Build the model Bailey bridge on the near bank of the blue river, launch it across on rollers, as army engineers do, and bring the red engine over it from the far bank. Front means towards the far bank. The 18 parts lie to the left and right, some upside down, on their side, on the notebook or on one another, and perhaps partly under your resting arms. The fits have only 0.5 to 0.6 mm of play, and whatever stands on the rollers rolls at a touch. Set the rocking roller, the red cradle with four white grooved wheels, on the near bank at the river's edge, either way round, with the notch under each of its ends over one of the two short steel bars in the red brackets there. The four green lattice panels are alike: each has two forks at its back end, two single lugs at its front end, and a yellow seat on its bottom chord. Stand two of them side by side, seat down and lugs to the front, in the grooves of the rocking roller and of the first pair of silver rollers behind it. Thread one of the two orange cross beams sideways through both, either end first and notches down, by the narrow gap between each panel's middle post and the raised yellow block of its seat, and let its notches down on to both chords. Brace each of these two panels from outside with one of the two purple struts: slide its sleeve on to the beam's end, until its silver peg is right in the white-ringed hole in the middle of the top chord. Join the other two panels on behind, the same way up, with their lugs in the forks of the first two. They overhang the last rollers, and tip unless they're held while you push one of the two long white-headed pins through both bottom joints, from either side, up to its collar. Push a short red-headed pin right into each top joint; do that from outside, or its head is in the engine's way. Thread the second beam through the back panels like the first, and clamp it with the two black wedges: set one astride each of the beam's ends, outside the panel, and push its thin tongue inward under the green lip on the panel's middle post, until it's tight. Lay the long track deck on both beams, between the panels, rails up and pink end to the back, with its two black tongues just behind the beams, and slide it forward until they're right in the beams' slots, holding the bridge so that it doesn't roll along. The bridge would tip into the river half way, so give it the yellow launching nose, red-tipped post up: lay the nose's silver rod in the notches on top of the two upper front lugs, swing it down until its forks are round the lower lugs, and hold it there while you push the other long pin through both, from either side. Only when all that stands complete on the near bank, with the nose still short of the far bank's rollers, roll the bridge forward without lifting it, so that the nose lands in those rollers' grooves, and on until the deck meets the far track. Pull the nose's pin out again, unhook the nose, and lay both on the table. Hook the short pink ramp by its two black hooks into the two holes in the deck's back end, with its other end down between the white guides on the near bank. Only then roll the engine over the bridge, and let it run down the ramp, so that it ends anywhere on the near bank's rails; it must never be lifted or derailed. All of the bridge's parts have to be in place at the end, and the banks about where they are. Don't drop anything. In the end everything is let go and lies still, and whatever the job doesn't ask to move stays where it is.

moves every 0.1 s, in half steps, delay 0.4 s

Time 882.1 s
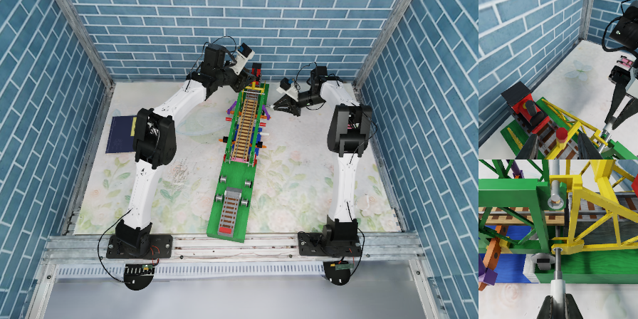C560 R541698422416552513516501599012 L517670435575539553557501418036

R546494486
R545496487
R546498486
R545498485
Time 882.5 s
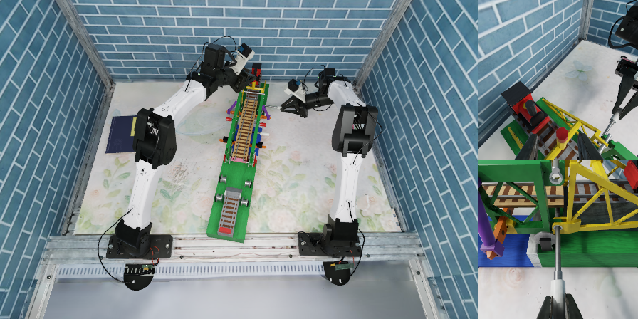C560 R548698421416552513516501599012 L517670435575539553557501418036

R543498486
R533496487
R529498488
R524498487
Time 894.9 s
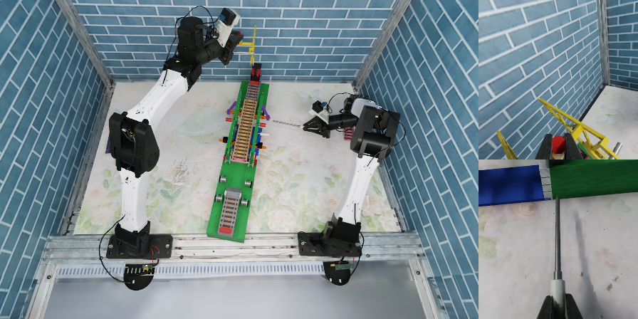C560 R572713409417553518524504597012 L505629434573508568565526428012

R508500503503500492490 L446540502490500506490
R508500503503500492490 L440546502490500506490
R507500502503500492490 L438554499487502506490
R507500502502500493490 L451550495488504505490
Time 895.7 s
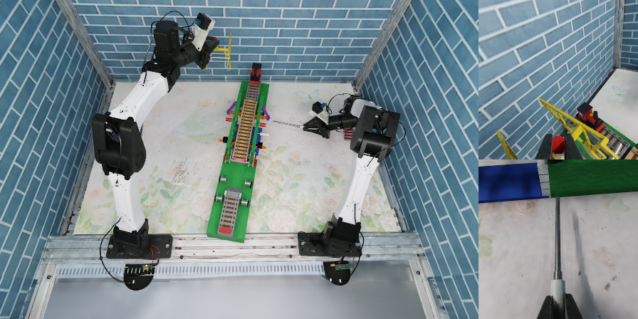C560 R572714409418553519524502597012 L485637436568516571567524430012

R505492503 L447564485484504503490
R503490503 L459560483484506503490
R501488504 L456564480483506502490
R501486504 L455566476483506502490
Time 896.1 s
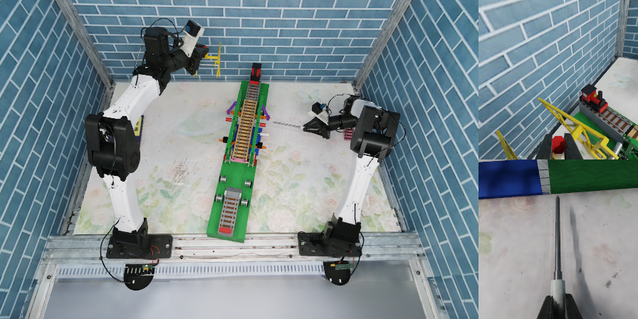C560 R573715409419555519524502597012 L477644435567522571568522430012

R501486504 L463560476484506500490
R500486503 L461564476484506500490
R500490503 L459568472483506499490
R500494503 L468558472484506500490
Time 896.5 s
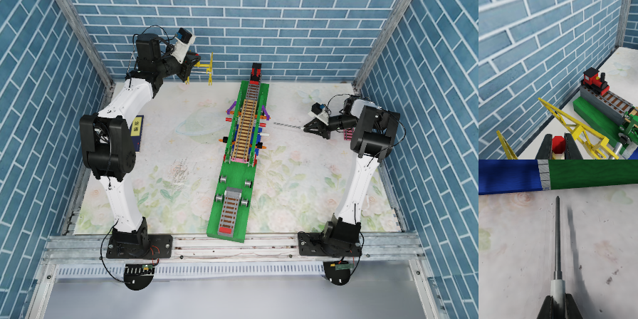C560 R573715409420556519524502597012 L470651434566527570568518429012

L467562471483506499490
L467566468482508497490
L475562469483508496490
L475572469480508496490
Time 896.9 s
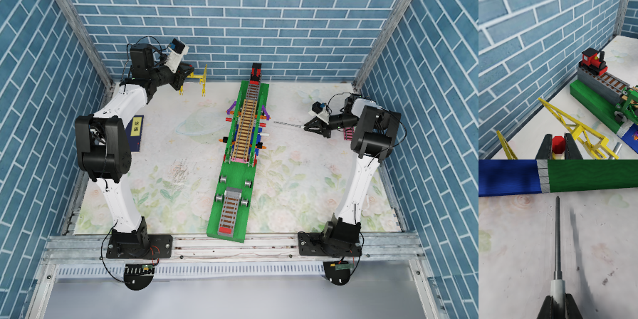C560 R573714409420556520524501597012 L463661430566533568568513428012

L477578467478508496490
L482566470480508496490
L483574472479506494490
L487576476479506494490
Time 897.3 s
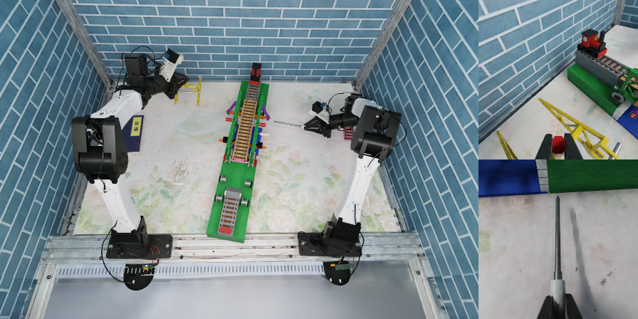C560 R573713410420556520524500597012 L458669427566537565568508427012

L492572478479506494490
L494570487482506495490
L494574490482506495490
L495574491482506495490
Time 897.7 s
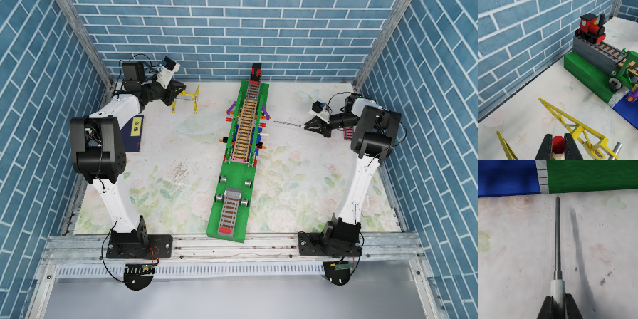C560 R573713410420556520524500597012 L455675424567541562567503426012

L495578491483504496490
L496574493485504495490
L496568493486504496490
L498566494488504495490
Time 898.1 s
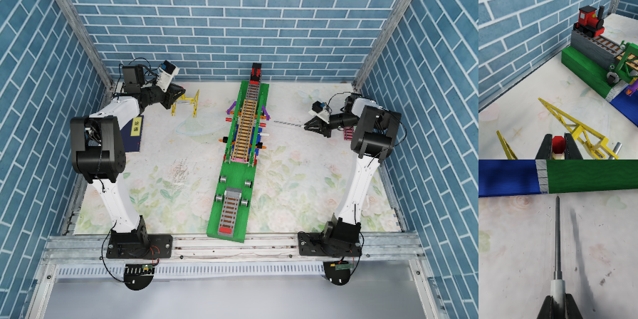C560 R573713410420556520524500597012 L454679423567542561567500426012

L496566493488504495490
L496566493488504495490
L498566491486504496490
L498566491485504495490
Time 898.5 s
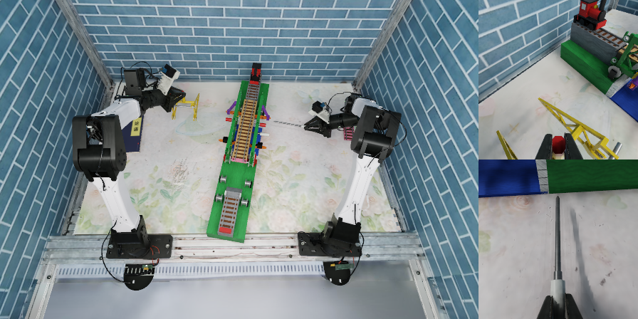C560 R573713410420556520524500597012 L454682422567543560567499426012

L496560490485504495490
L498558491486504496490
L496554490486504496490
L496552490486504496490
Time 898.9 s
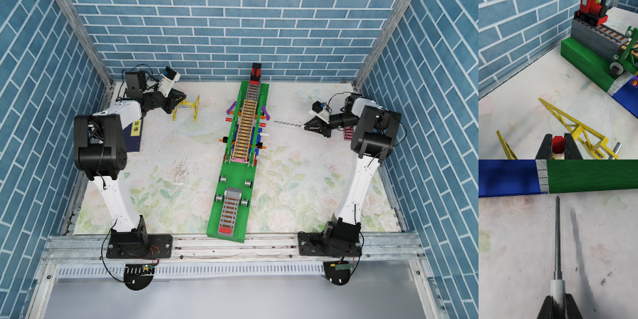C560 R573713410420556520524500597012 L454685422567543560567499426012

L496554490486504496490
L496552490486504496490
L498548491488504495490
L501530492492502497490
L503510495
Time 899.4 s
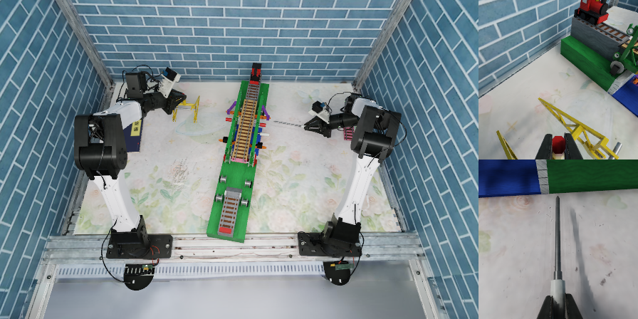C560 R573713410420556520524500597012 L454686422568544559567499425012

L503496497
L503494500
L501494502
L501494502
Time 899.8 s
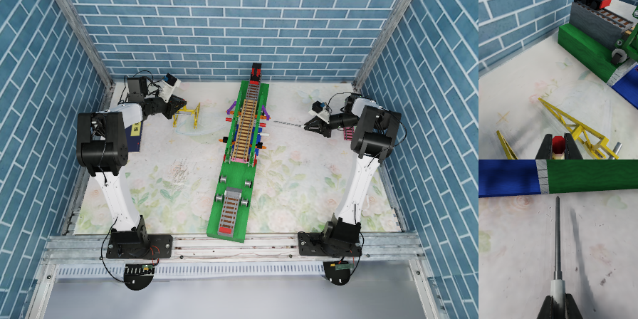C560 R573713410420556520524500597012 L453693421569546556566493425012

L501494502
L500494500
L500494500
L500494500
L500494500
L500496500
R498510501 L500504503
R500518503501500502490 L501512504504500499490
R501520504 L501514504
R501518504 L500520503
R501516504 L500526500
R501516504 L500532500
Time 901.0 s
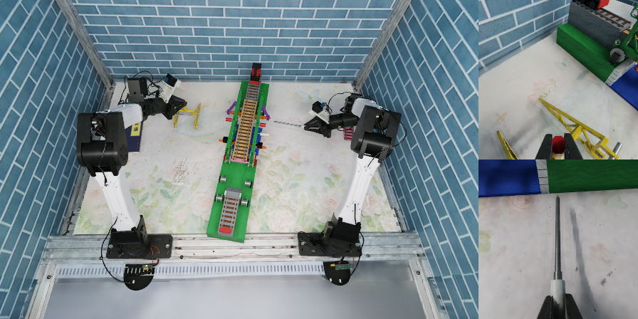C560 R573714409420556520524501597012 L454693421569546556565493425012

R501514502 L500532500
R500516500 L502536499494500500490
R500516497 L500536497494500500490
R499514496 L500532497494500500490
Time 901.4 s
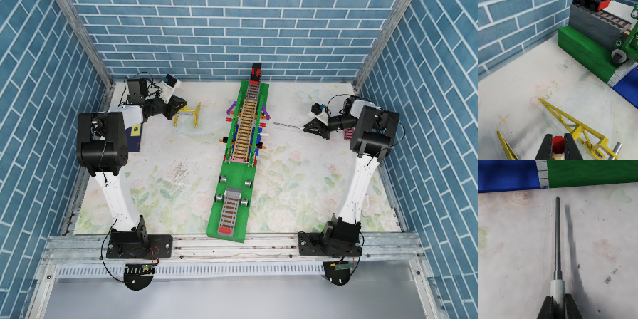C560 R573716410420556519524501597012 L454693421569544557565495425012

R499514493 L500530497
R499512493 L500526497
R500512494 L500524497
R499510496 L500524497
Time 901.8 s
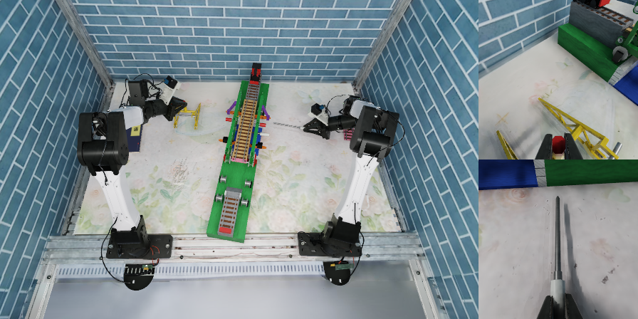C560 R573717410420556520524500597012 L454695421569544557565495425012

R499510496 L500524500
R499508496 L500520500
R500504497 L500514500
L500504500
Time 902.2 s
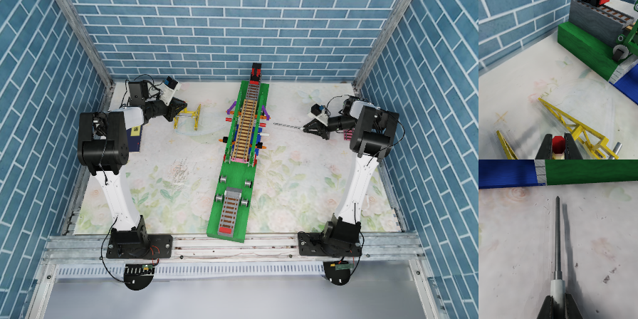C560 R573718410420556520524500597012 L454696421569544557565495425012

hold
hold
hold
hold
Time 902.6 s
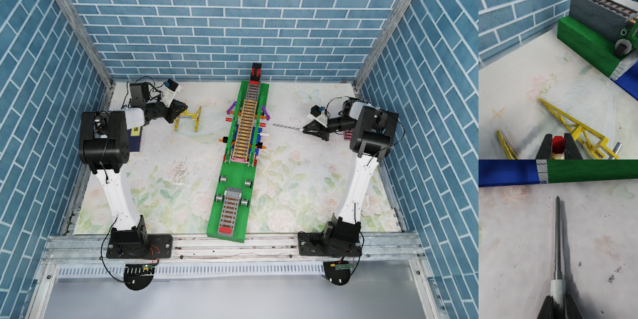C560 R573719409420556520524500597012 L454698421569545556565494425012

R500500500498500501520 L500500500500500500520
R500500500498500501520 L500500500500500500520
R500500500499500498516 L500500500500500500516
hold
hold
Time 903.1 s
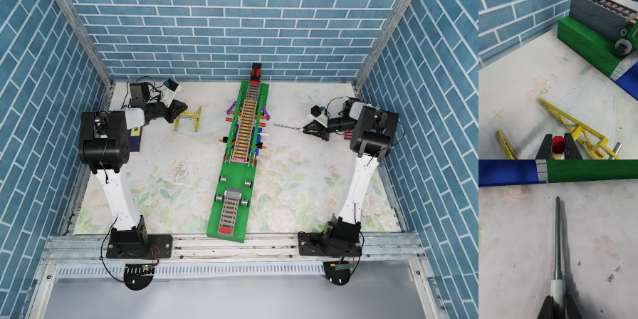C560 R573719410419556520525500597013 L454698421569545556565494425013

hold
hold
hold
hold
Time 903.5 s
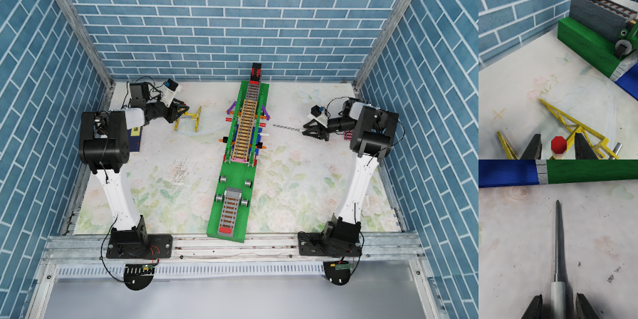C560 R573719409419555520525500597030 L454698421569545556565494425030

hold
R502498499 L499502498
R502498496 L497502497497500500500
R503490495497500500500 L496496493
R506480492 L496490490
R516462491 L491478484494502500500
R526444493 L484464479
R532430494503502495538 L474438480501500502500
R529422491505504490538 L468410485510500502500
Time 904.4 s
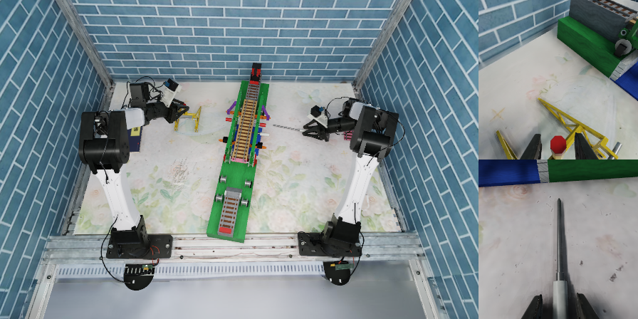C560 R573719409419556519525502597030 L454698421569545556565493425030

R517418474498510486519 L479416492513500502500
R507414462494516481500 L489436496513502502500
R513424454486528478500 L499458498510502502500
R524440461480536475500 L500466500507502502500
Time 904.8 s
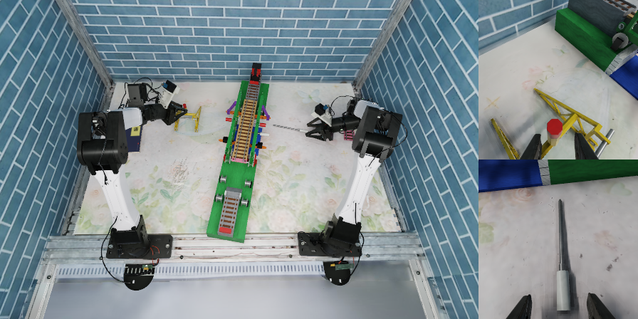C560 R576715407419556518526506596058 L451698418569548554566488426030

R537458476480542475500 L498466501508502501500
R545470485480546475500 L498466501508502501500
R554480492483548475500 L500464503510502502500
R558482500485550473500 L498468504508502501500
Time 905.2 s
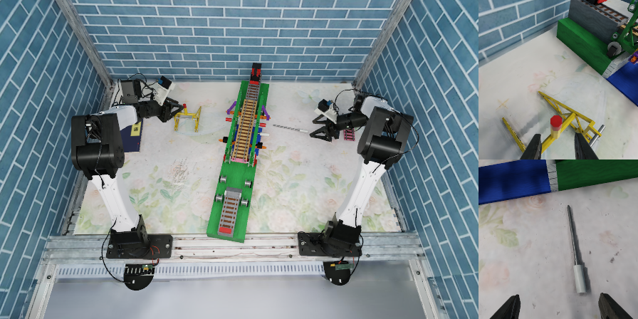C560 R578704401426564521533508594068 L449693417569547555566490426030

R561482505489552475500 L498478504507500502500
R562484510490554477500 L498492504
R566486514494556478500
R568486520497556479500 L498506501
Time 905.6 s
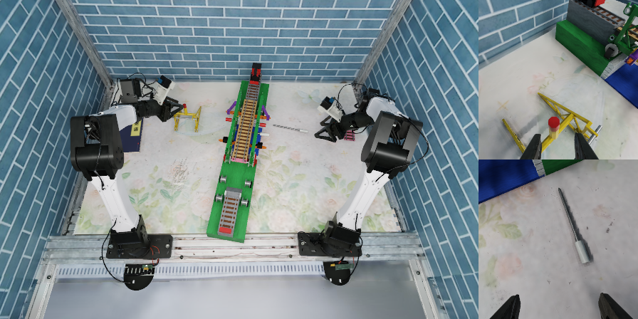C560 R583701397438575525552514584068 L450691417569546555566491425030

R569488524501558480500 L498506501
R570486529504558480500 L498506501
R573486535507560481500 L498506501
R575484540510560481500 L498506501
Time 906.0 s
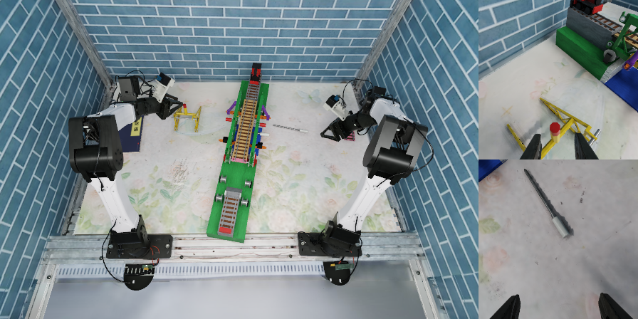C560 R590701397453583531572515568068 L450688417570545556565493424030

R578486543512560484500 L498506501
R581486547515560484500 L498504501
R583488552517560486500 L498504501
R583494558518560487500 L498504501
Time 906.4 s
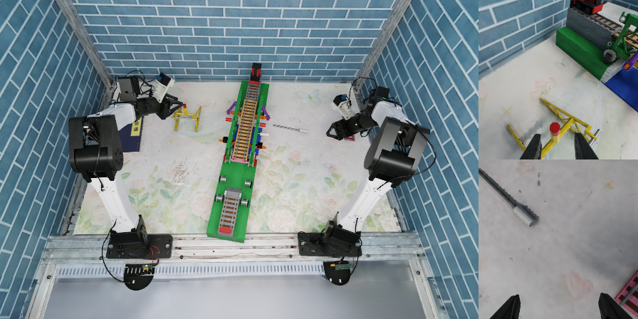C560 R599704398469588536588512546068 L450688417570545556565493424030

R563494548516544488500 L498504501
R558502548516540491500 L497504500
R555502548515534492500 L500504500
R553502549515532492500 L500504500
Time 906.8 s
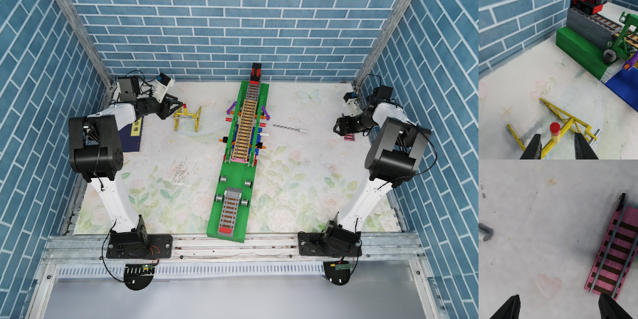C560 R608704403485589543597506521068 L450688417569545556565494424030

R548496546515526492500 L499504498
R542488545516522491500 L499504498
R539482545519520491500 L499504498
R537482545519518491500 L500504497
